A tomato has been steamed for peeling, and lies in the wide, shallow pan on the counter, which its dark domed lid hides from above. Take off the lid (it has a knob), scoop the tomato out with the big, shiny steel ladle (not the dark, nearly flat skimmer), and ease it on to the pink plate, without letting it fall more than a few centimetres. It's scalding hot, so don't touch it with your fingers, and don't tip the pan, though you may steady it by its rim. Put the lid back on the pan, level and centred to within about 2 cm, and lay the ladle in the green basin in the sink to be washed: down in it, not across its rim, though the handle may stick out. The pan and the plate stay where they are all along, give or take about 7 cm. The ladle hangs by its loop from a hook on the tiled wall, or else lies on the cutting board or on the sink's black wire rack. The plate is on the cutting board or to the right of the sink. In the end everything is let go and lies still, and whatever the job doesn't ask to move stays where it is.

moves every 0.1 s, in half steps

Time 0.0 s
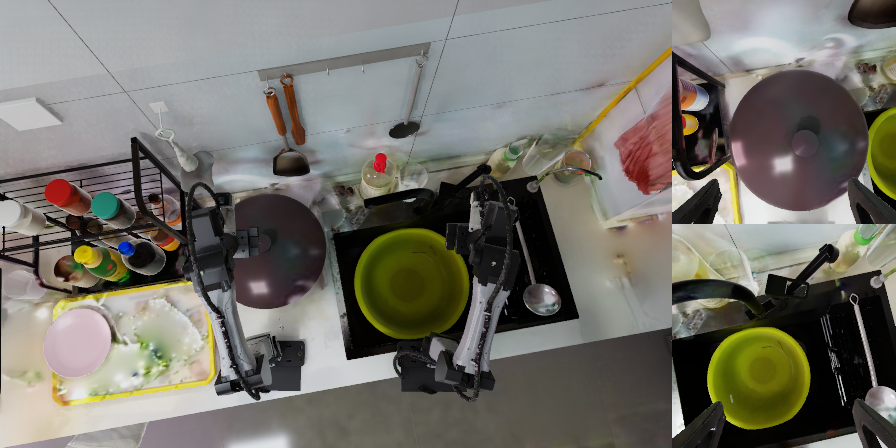C575 R574782321502588548600499497093 L434780320501587550600499500093

R522518509498498500493
R543538520496494500493
R558554529494492500500
R540546530496488502500
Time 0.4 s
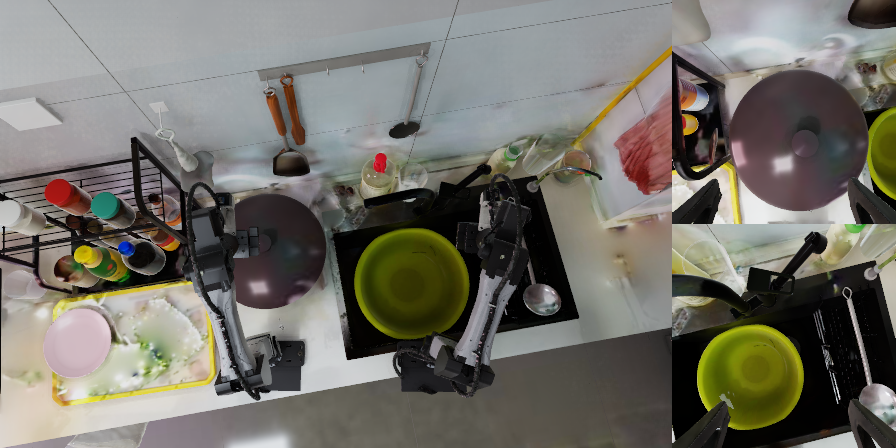C575 R580786322503589545600499495087 L434780320501587550600499500093

R536542532500484502493
R543540528502482500493
R552550529502482502500
R541542524500484502500
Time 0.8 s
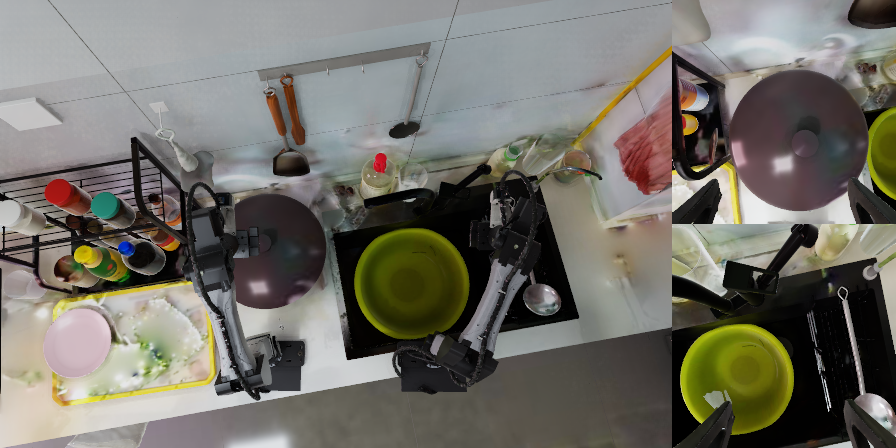C575 R590795325501591542600500498081 L434780320501587550600499500093

R539544522502484502492
R541544518504482502492
R551554515504482504500
R543544512504486504500
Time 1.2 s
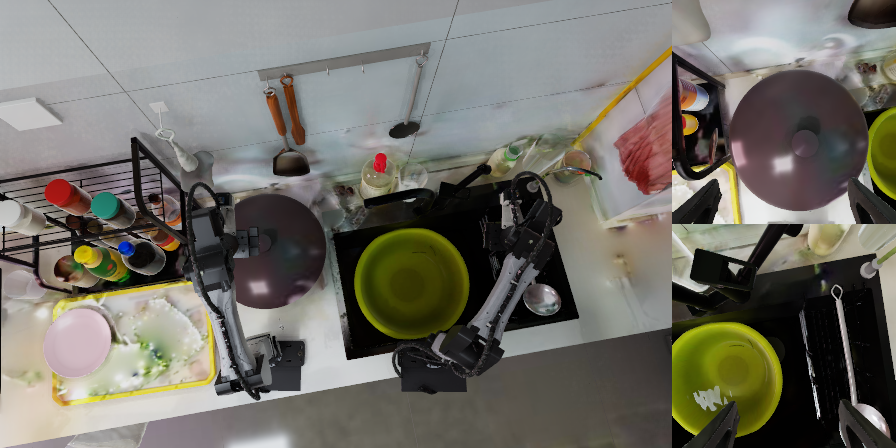C575 R597801326499591541600500502073 L434780320501587550600499500093

R539546510504484502494
R542546506506484502494
R550556503506484504500
R540546502506486504500
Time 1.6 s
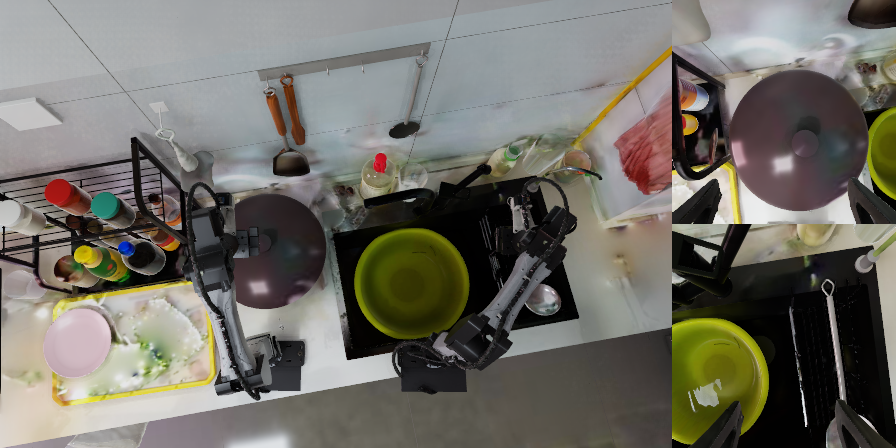C575 R608810325497591541600501505068 L434780320501587550600499500093

R536548500508484504493
R536548496510484505493
R545558490510484505500
R534546494506486504500
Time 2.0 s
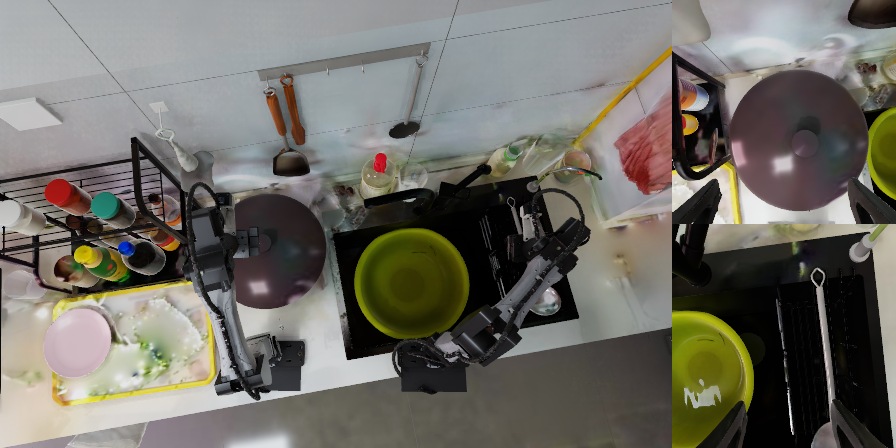C575 R616818322495590543600502507062 L434780320501587550600499500093

R533546492508486504493
R533546490512484505493
R539558480512486507500
R529550484510488507500
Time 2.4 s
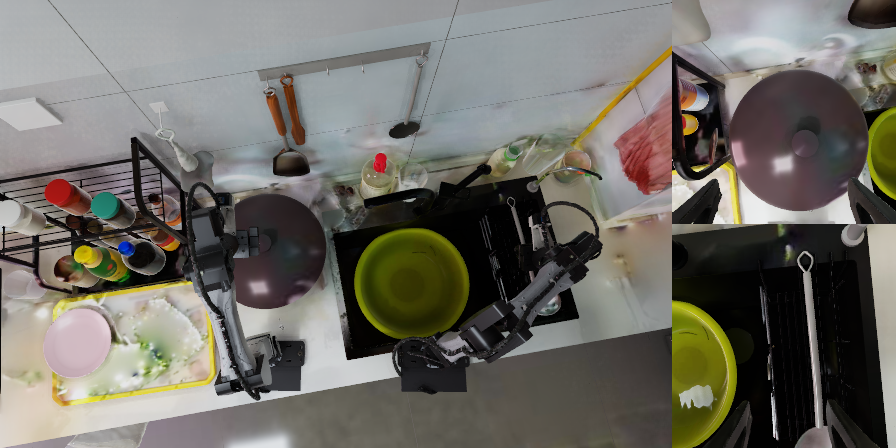C575 R624826318493589545599503510055 L434780320501587550600499500093

R525548481512486505493
R523548479514486503493
R528554473514486503500
R523548477512490505500
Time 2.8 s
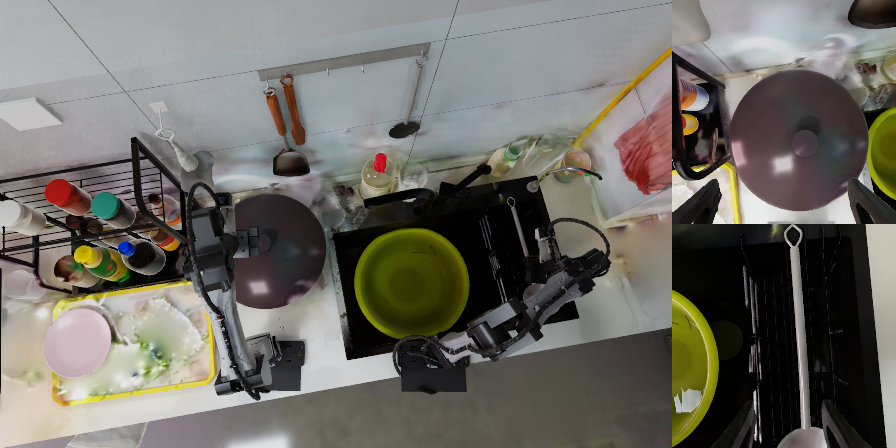C575 R630834312492588547599502512049 L434780320501587550600499500093

R517540483512488503493
R511532487514488503493
R505532486514488505500
R501530488512490507500
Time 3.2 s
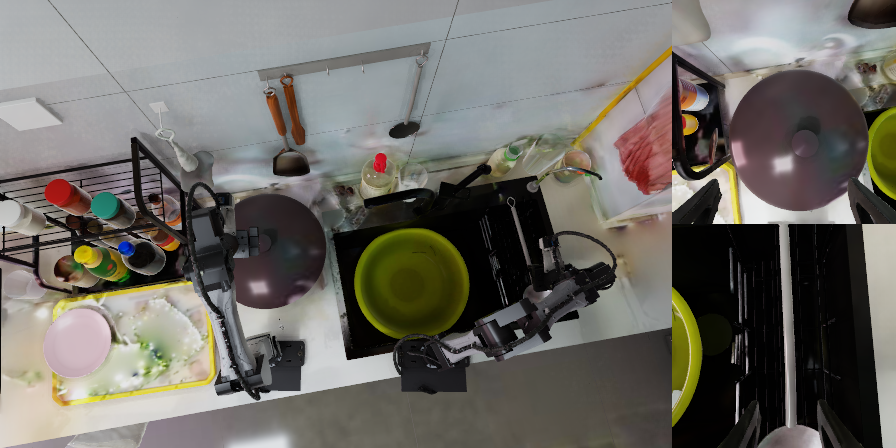C575 R634839309492586550599501515043 L434780320501587550600499500093

R499526490510492507500
R494520496510492507500
R492518498508494506500
R492520498508494506500
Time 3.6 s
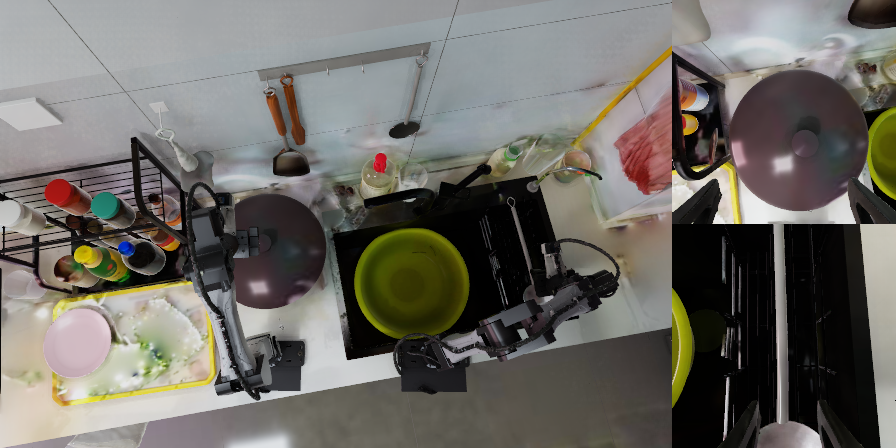C575 R636841307492585552599499516043 L434780320501587550600499500093

R490520495508494508500
R492520494508494508500
R488516497506496508500
R484512501506496508500
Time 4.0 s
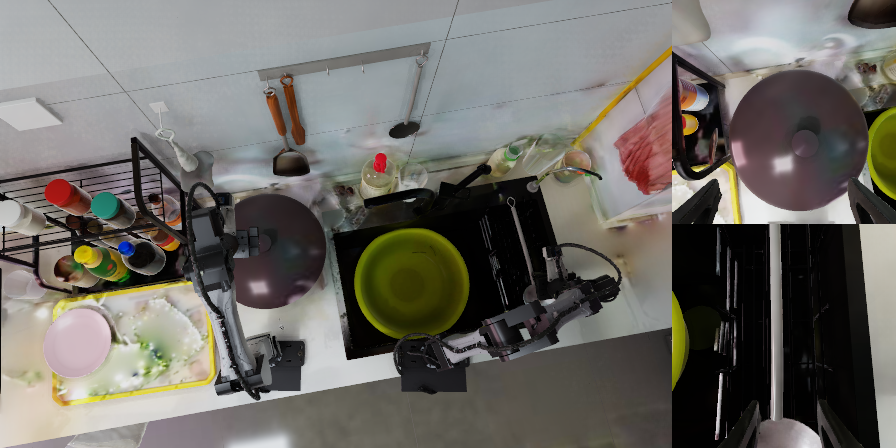C575 R637843305493584553599498516043 L434780320501587550600499500093

R482508505505496510500
R482506505505496510500
R482506505505496510500
R482506505503496510500
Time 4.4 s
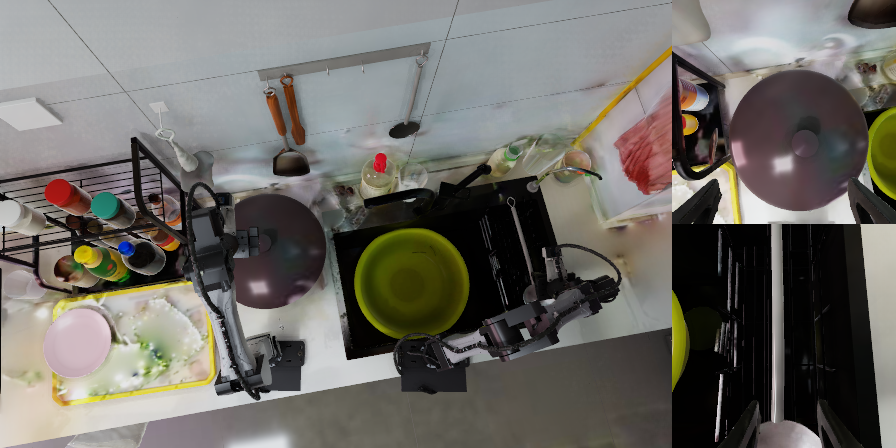C575 R637843305492584554599499517043 L434780320501587550600499500093

R486506503504496508500
R488504501502498506500
R490502499
R494500500
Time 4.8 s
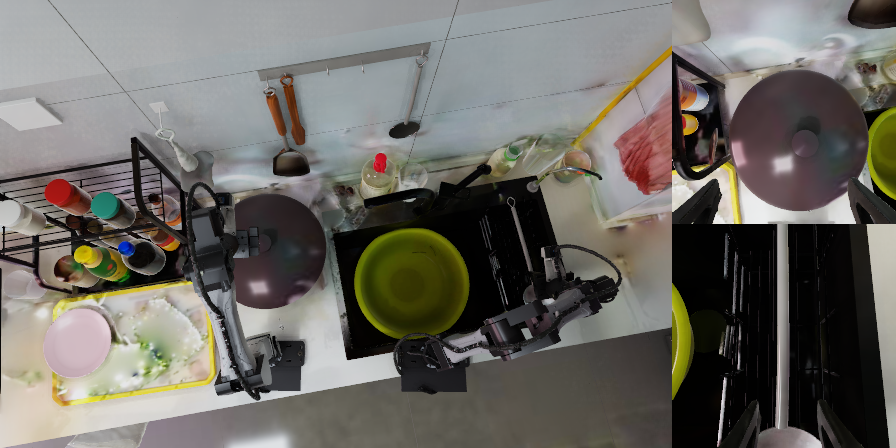C575 R636844306489583555598500518043 L434780320501587550600499500093

R494500498
hold
hold
hold
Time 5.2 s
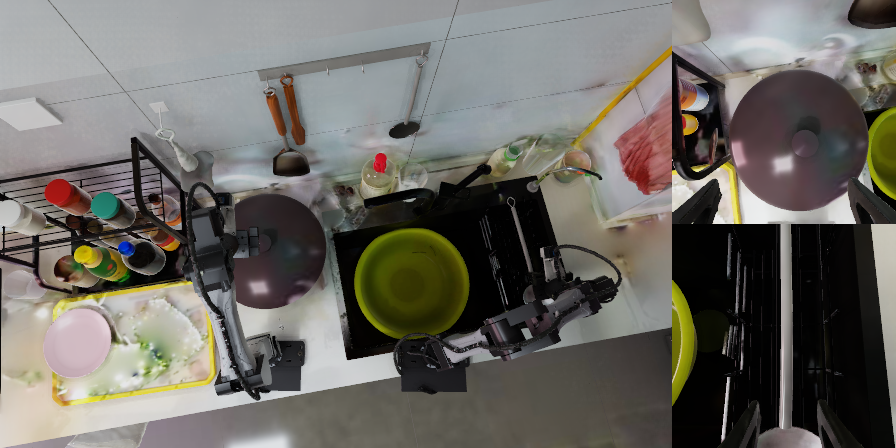C575 R635844306488583555598502518043 L434780320501587550600499500093

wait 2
R500516508
R497530514
R497538518500504498500
R501532518
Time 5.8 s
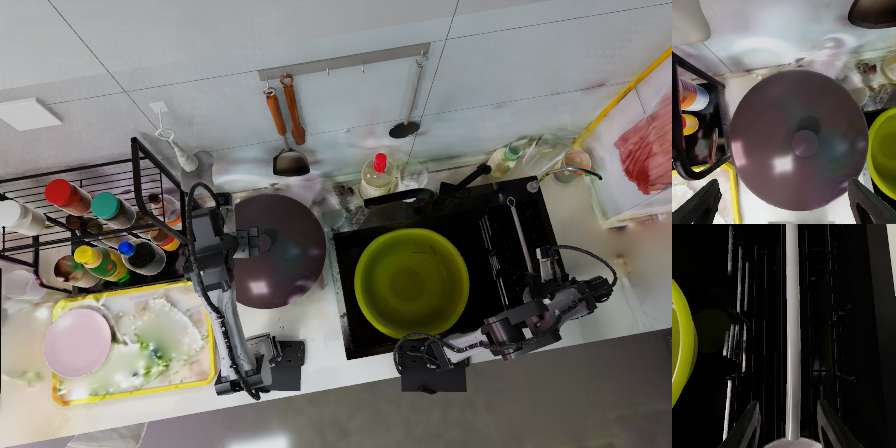C575 R633848306487583555598503518043 L434780320501587550600499500093

R507526518500504496494
R513522517500504496494
R513524515
R507522512
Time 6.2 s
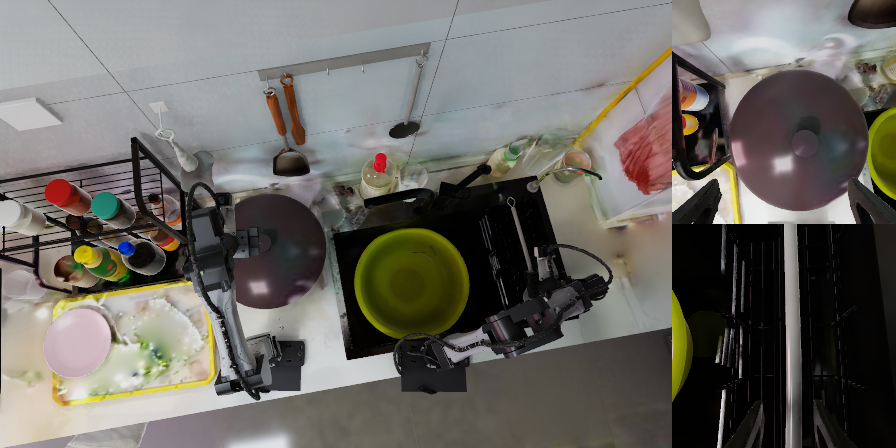C575 R633851308488583555598503517037 L434780320501587550600499500093

R507520512500502496495
R505520512500502496495
R507522512
R507522510
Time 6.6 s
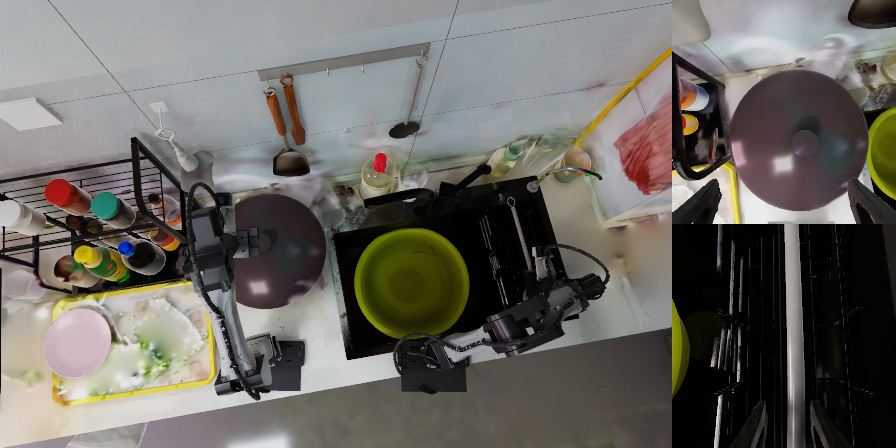C575 R633853308488582555599503517033 L434780320501587550600499500093

R507516510
R508510508
R508506508498500498467
R506506506498500498467
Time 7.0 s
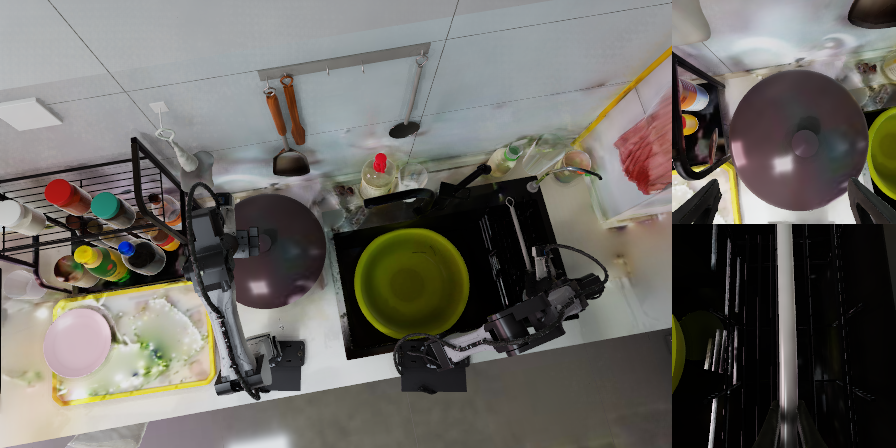C575 R634854309489582556599502517012 L434780320501587550600499500093

R506506506498500498487
R506506506498500498489
R506506506498500498489
R504506504498500500489
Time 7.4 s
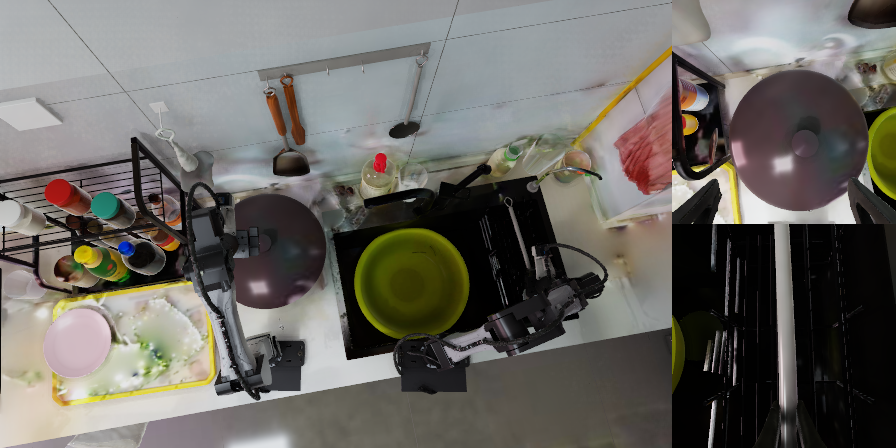C575 R634854309489582555599502517012 L434780320501587550600499500093

R504504502
R504504500
R502504500
R502504498
R502504498
R502504498
R502504498
R502504498
R500504498
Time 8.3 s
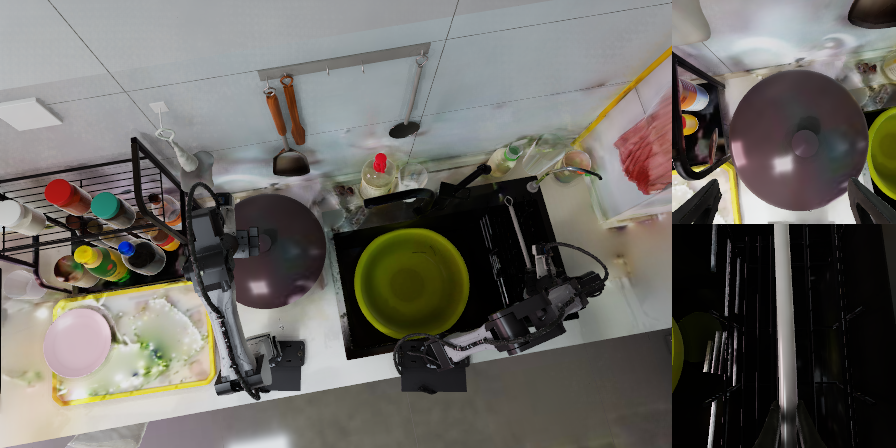C575 R634855310489582555598502517012 L434780320501587550600499500093

R500504496
R500504496
R500504496
R500504496
R500480496
R500456496
R500428500500500496490
R502400504502500492490
R500390506507500488490
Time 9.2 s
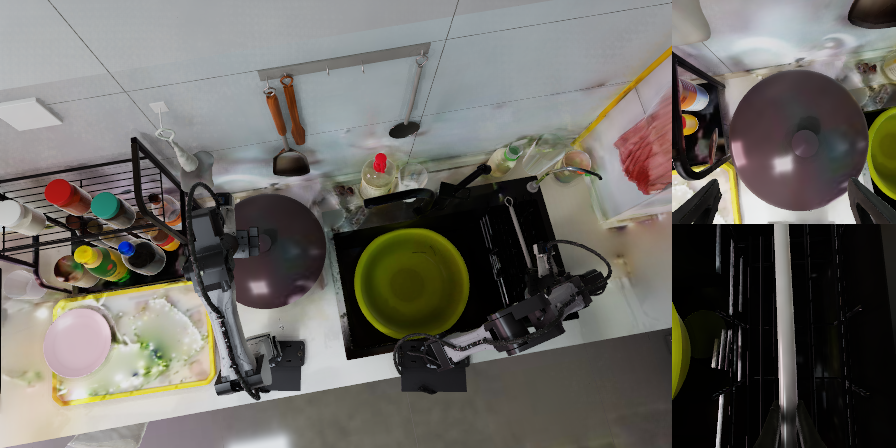C575 R634851309488584553599504517012 L434780320501587550600499500093

R499372512513498483490
R497364516517496479490
R493362518517496479490
R493386516515496483490
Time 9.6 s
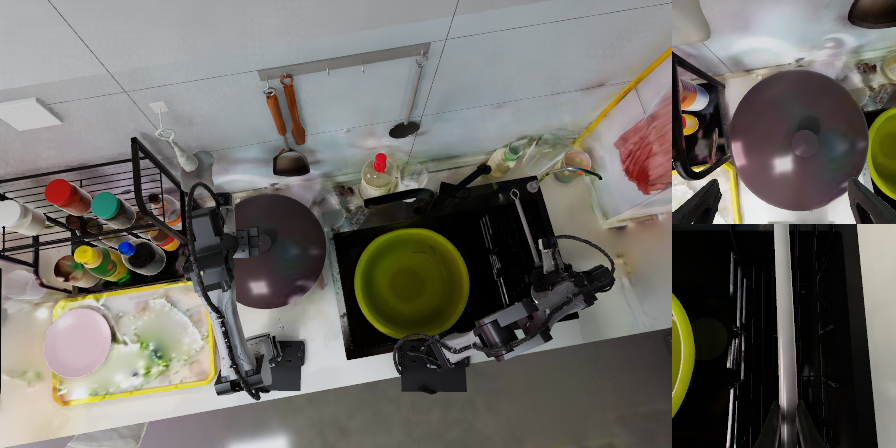C575 R634838311493583555598496518012 L434780320501587550600499500093

R487384515517496483490
R479382515517494481490
R473368519521492479490
R479380517519494479490
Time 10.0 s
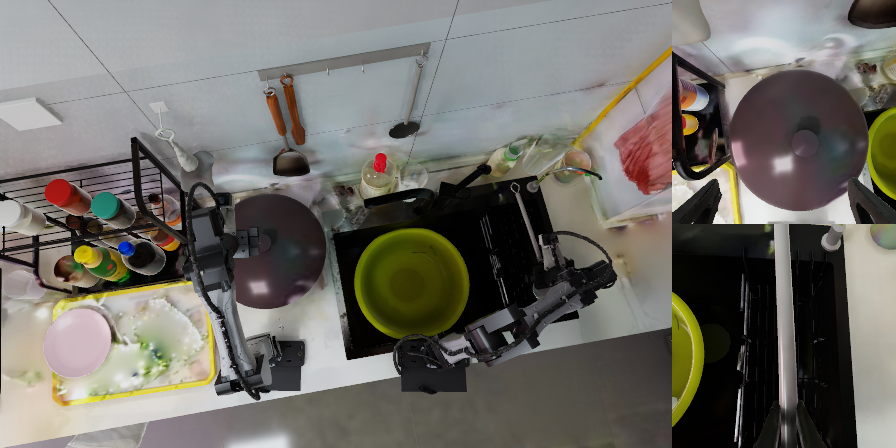C575 R632827312497582558598490520012 L434780320501587550600499500093

R473380519521492479490
R461384520521490483490
R451374521523486481490
R461386520523488483490
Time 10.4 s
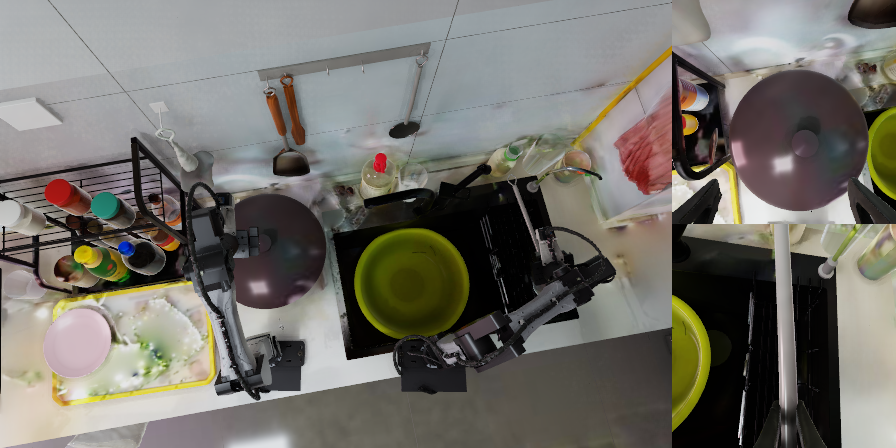C575 R628819314499580560596484522012 L434780320501587550600499500093

R451388519523486485490
R437396519521482487490
R421392522523478487490
R435402516523482489490
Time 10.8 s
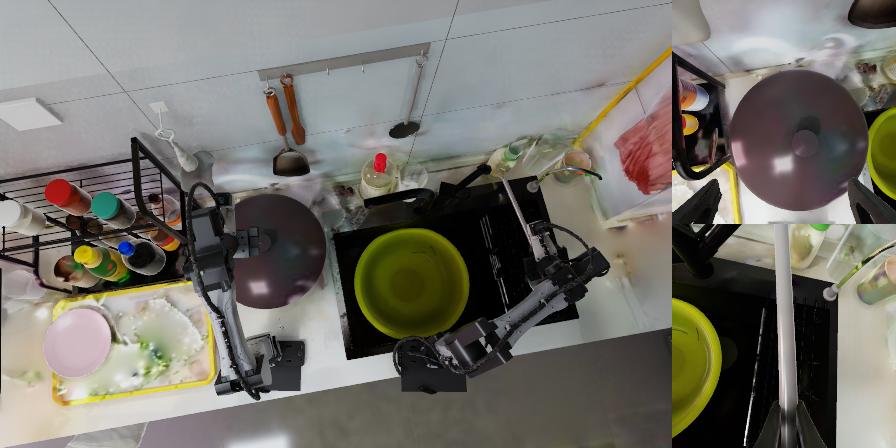C575 R620809317498578563593479529012 L434780320501587550600499500093

R431404514523480489490 L504500498498492492495
R423412512521478491490 L508498498499486486495
R405412513518474493490 L512498497497480480500
R419416510518478493490 L512498497497482480500
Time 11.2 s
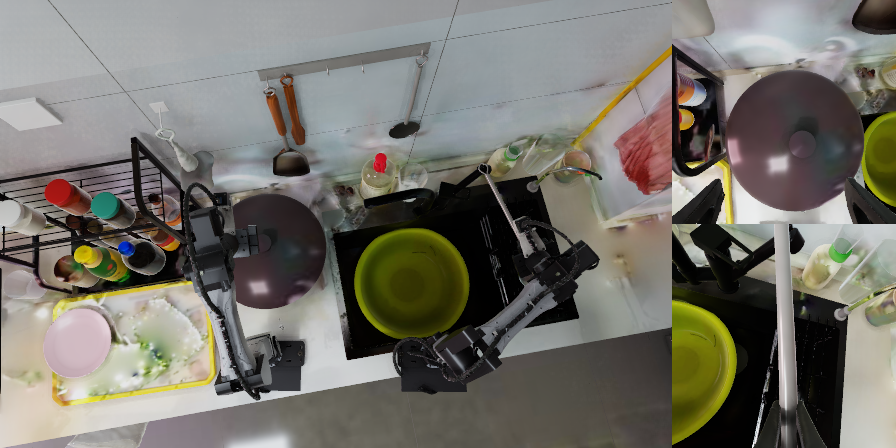C575 R610803319493577564591478537012 L435780320502587549600495506089

R418420503518478493490 L514496495497480478494
R414424501518476495490 L516494495499480476494
R400426500518472495490 L518492495499478474500
R414430497518476495490 L516490495499482476500
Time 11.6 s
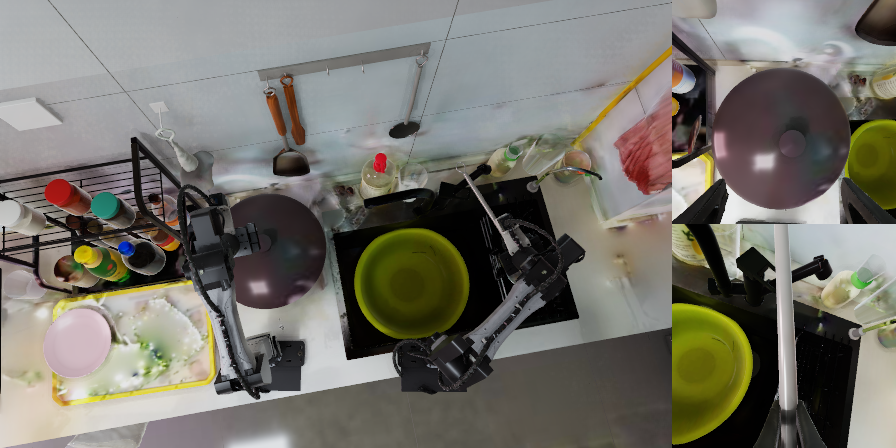C575 R599799320486576563586478545012 L436781320505587548598486516084

R412432495518474497490 L518490495499480476494
R408434493518472499490 L518490495499478474494
R396434494518468501490 L516488495499476474500
R412434493520474499490 L514488495499480478500
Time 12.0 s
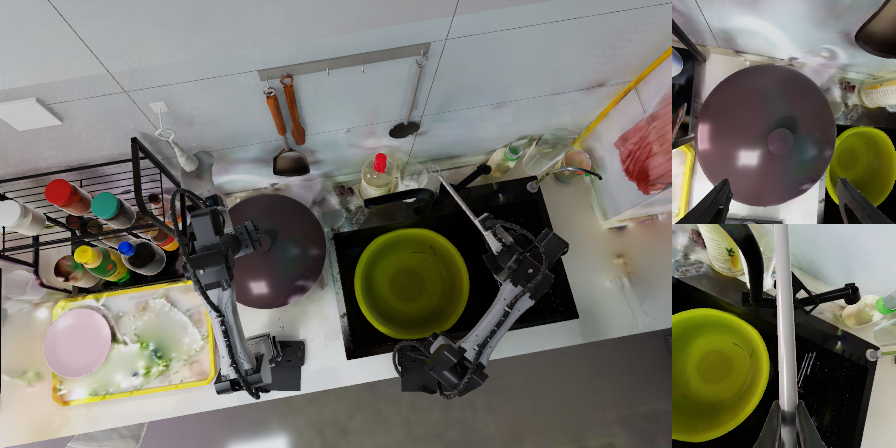C575 R587796320477576561581480556012 L438781319509587548594476525078

R410436493520474501490 L516488493499478476494
R406438495518472503490 L516486493499478474494
R394440498518468507490 L518486493500476472500
R416444495518476507490 L514486493499480478500
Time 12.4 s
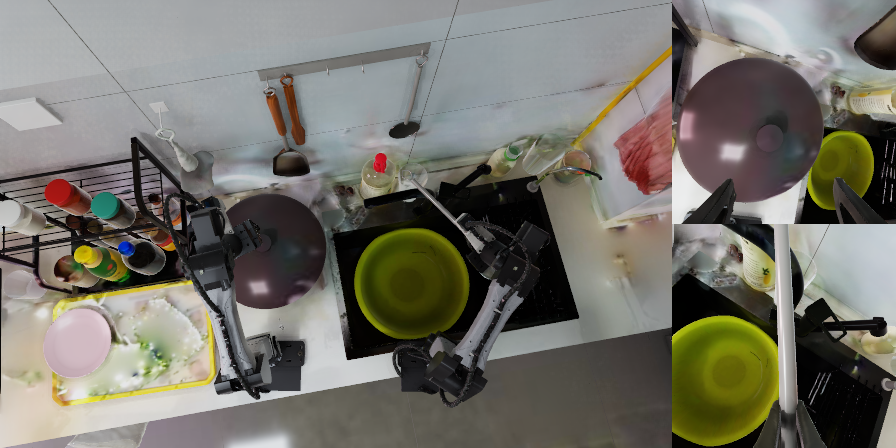C575 R574794321467575557572481567012 L440781319513587548588468535073

R418446495516478509490 L514486493499478478495
R412448497513476511490 L515486491499476476495
R398448502511472513490 L517486491500474472500
R420452500513478511490 L515486491501480478500
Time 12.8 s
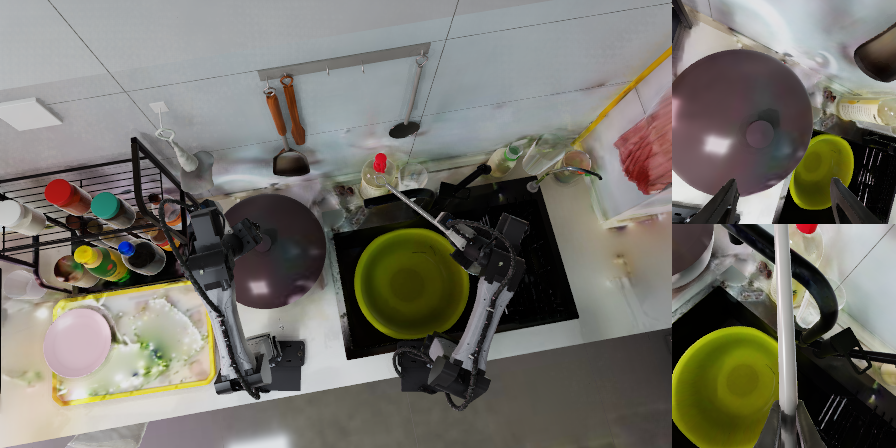C575 R562792322458575552563484576012 L441780319516586548580460545068

R422458502509480513490 L515486489501480478494
R418462503507480514490 L515488489499478476494
R403464509505476514490 L517490489500476472500
R425462508507482512490 L513492491499480476500
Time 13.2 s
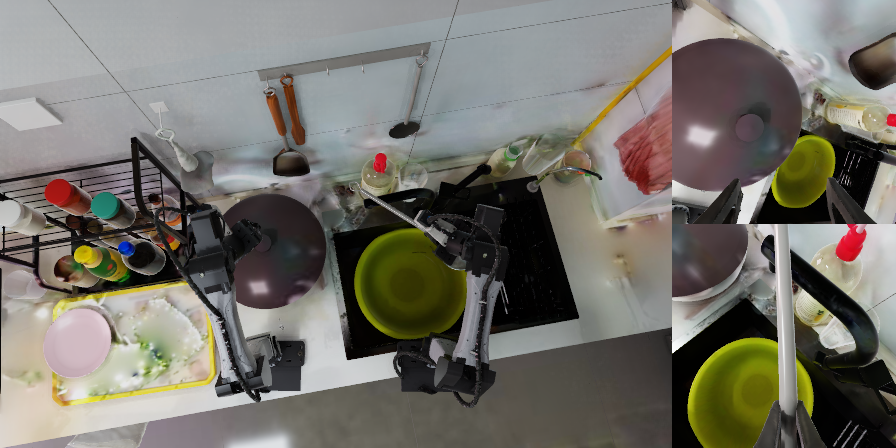C575 R549793322449575542554491583012 L443779318519585550571453552063

R427460510509484513490 L513492491499478476494
R423462512509484513490 L512490493499478476494
R407464511507480514490 L514490493499476474500
R427462510509484513490 L512490495501480478500
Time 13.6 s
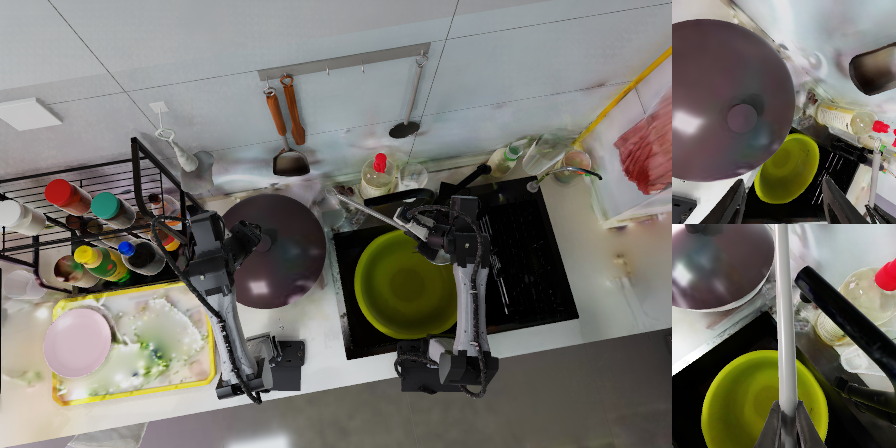C575 R538794324443575533547496588012 L444779317522584550562448559057

R431464512509488513490 L512490495501478478494
R425464512509488513490 L512490495501476476494
R411466511507484512490 L514488497501474474500
R429464510509488511490 L512488497501480478500
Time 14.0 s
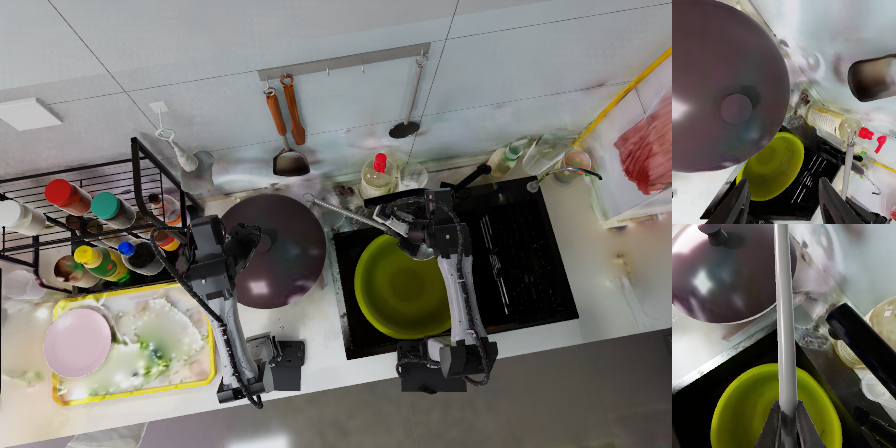C575 R524796325438575523538503593012 L446779316525582552548443567052

R433466510509490511490 L514488499501480478495
R429466508509490511490 L514490499501478476495
R413468507509488513490 L516490497501476474500
R434466506511490511490 L514488497503480478500
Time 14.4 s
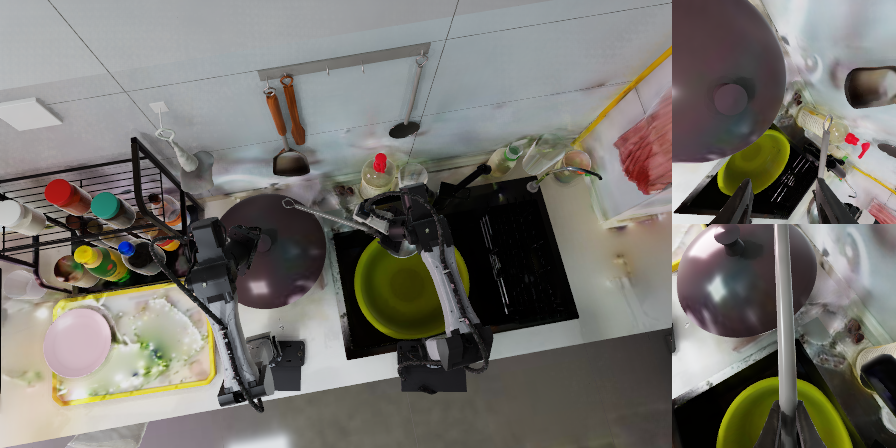C575 R513799325436575515531507595012 L447779316527580554535440572047

R434464506511492513490 L512488499503488484500
R430462504511492513490 L508488500503494490500
R412464501509488513490 L506492500502498494500
R432464502509492513490 L506492500
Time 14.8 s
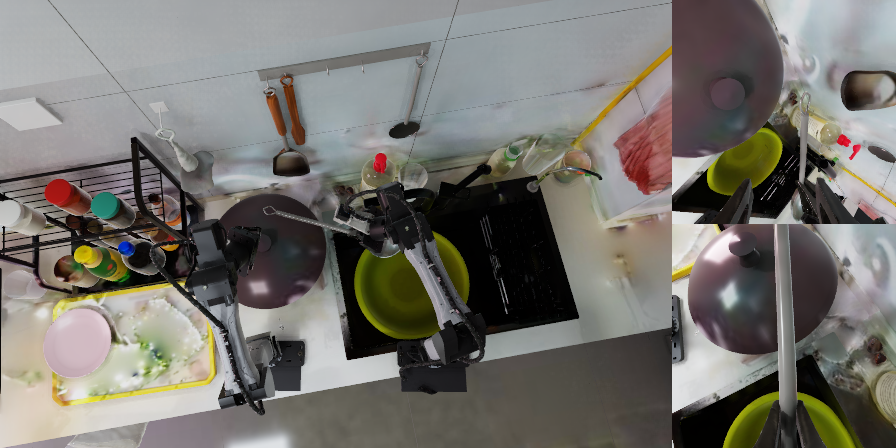C575 R501801324435575509525511596012 L448779316527579555530439573047

R434462502511494513490 L506492500
R430460500511494515490 L504492500
R412460497511490517490 L502494500
R428458498511490517490 L502494500
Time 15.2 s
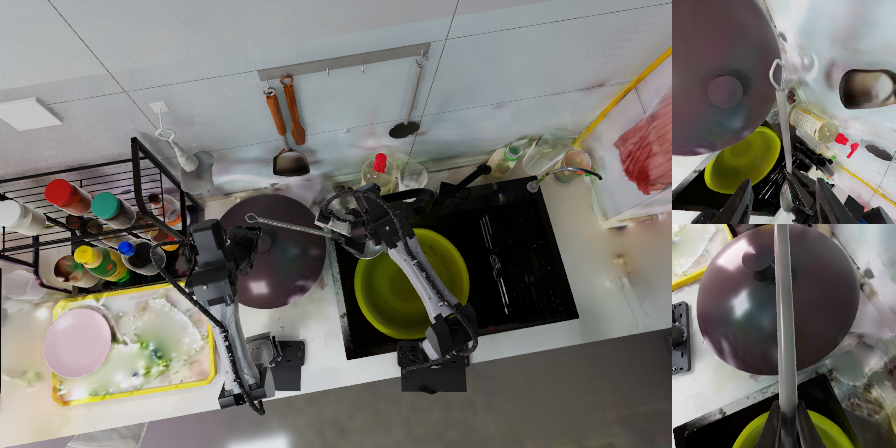C575 R492803322434575504521513597012 L448778316529578555529438573047

R430452502513494519490 L502494500
R426444504515496519490 L500496498
R412438501517494521490 L500496498
R426440502517494521490 L500496500
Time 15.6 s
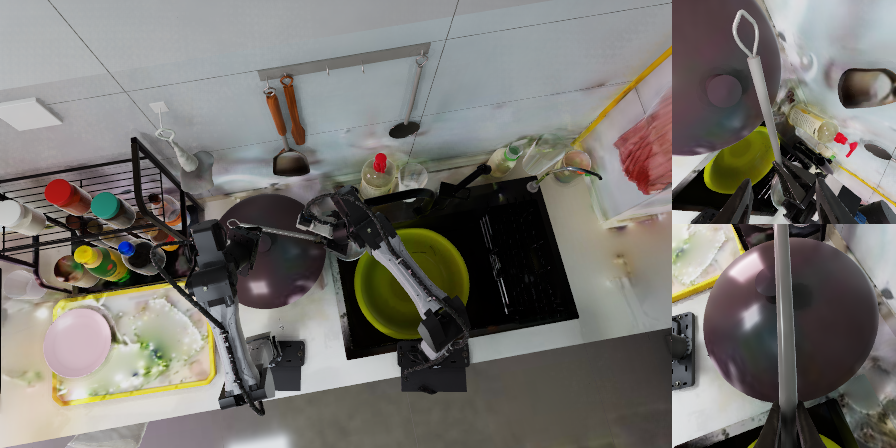C575 R481804320433574501517514598012 L448778316529578556528438573047

R440436505517498523490
R451428511519500523490
R451422511519500525490
R453422509519498525490
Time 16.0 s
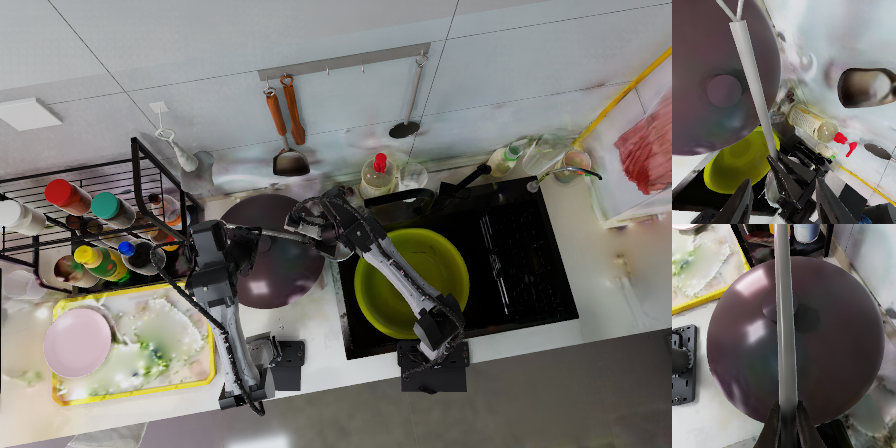C575 R472802320430572502516513598012 L448778316529578556529437573047

R462426508519498523490
R467428508517498521490
R469430508517498521490
R472430506517498521490
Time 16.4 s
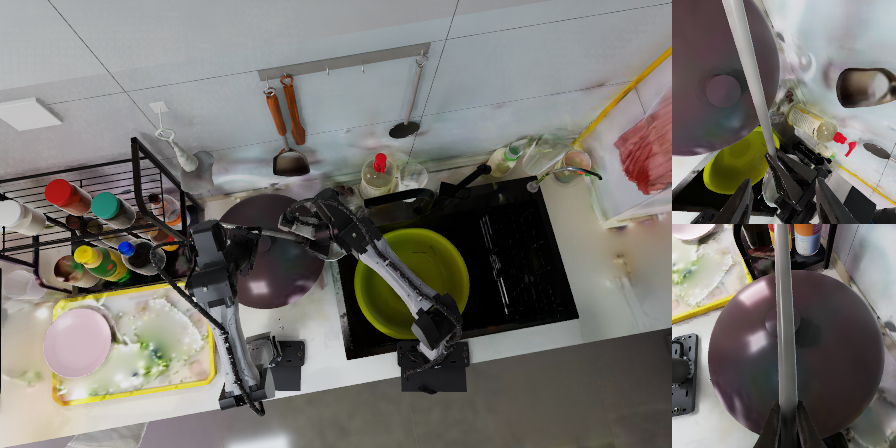C575 R468800320428570503515512598012 L448777316529578556529437572047

R474432507517498521490
R474430507517496521490
R478430507517496519490
R482432507517498519490
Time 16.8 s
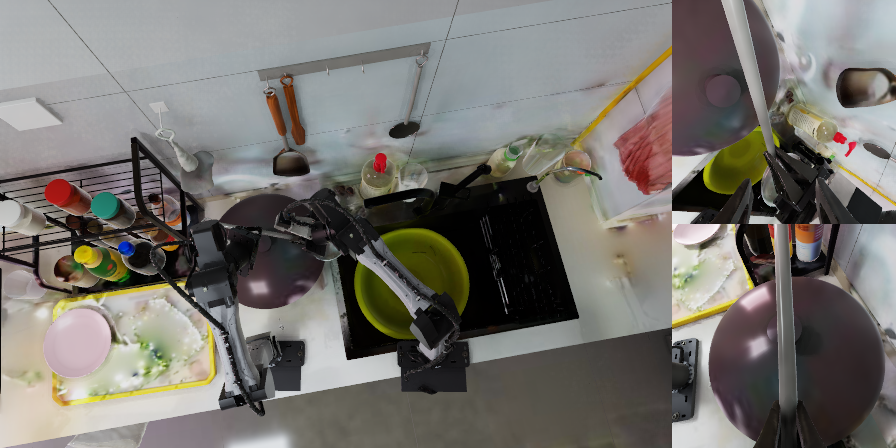C575 R466799320427569503515511598012 L448778316529578556529437572047

R486436505515498519490
R490438505515498517490
R492438506515498517490
R492440506515498517490
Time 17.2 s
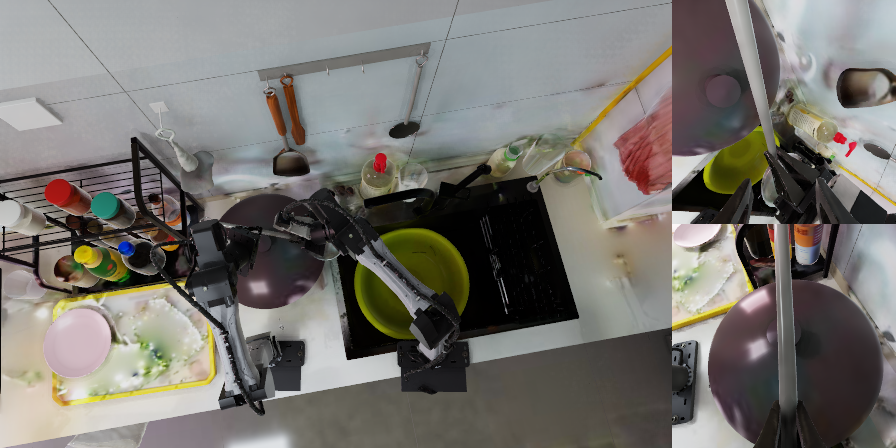C575 R465799320427568504515510598012 L448778316529578556529437573047

R492442504513498517490
R496448500511498515490
R498456496507498510490
R500468494506498508490
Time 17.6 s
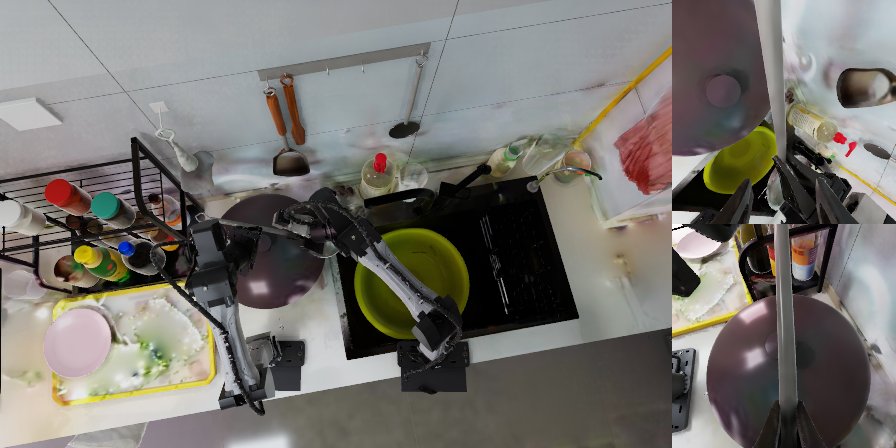C575 R464793321423564508514505599012 L448778316529578556529437573047

R500484496
hold
R502512498
R502514500
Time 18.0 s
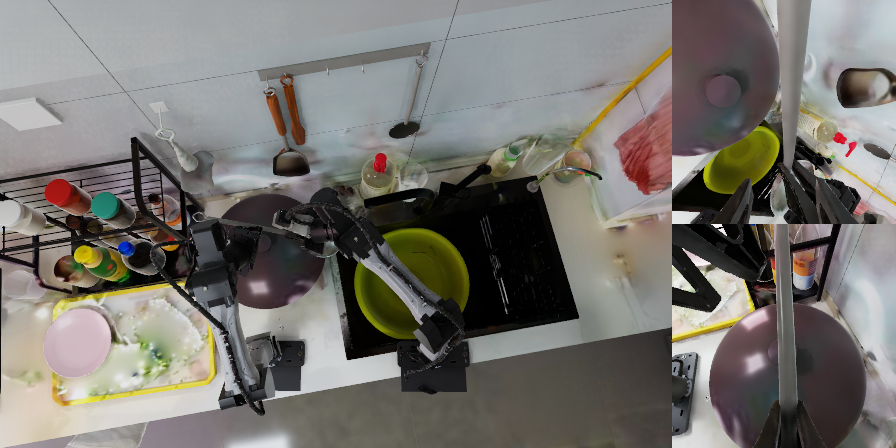C575 R464790321421561508513504599012 L448778316529578556529437573047

R502514500
R502514500
R502514500
R502514500
R502514500
R502512500
R502508500
R500506502
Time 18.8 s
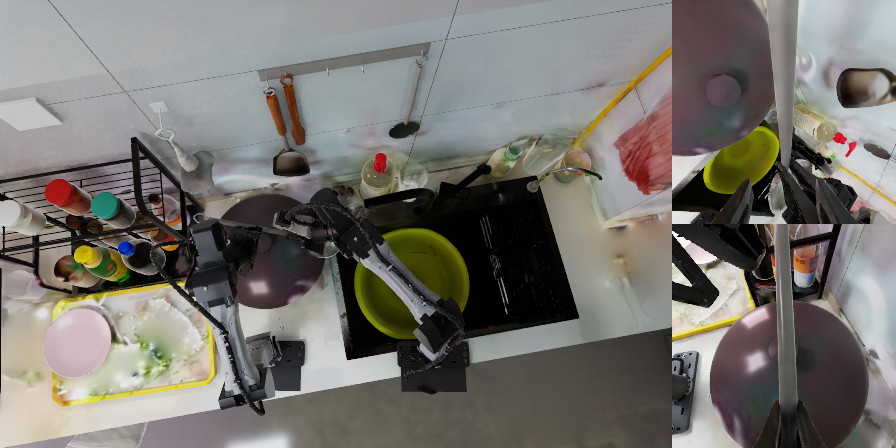C575 R464791321422562507513505599012 L448778316529578556529437573047

R500504502
hold
hold
hold
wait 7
